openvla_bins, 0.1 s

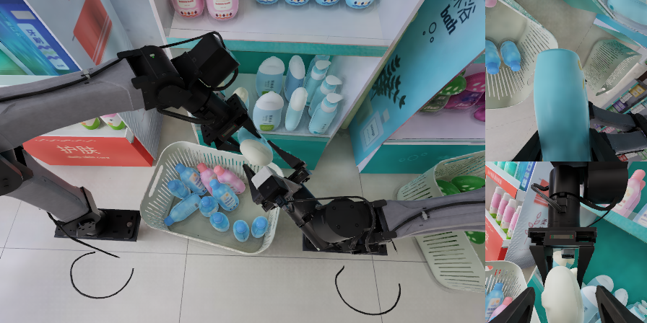R 34 -7 504, -61 -74 28, 70 -67 -23, 64. L 12 -45 566, 63 46 62, 74 -61 -29, 44. Camera 905, 0 -39 -92

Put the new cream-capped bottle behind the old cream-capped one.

126 124 131 126 131 131 176 128 128 128 128 128 128 0
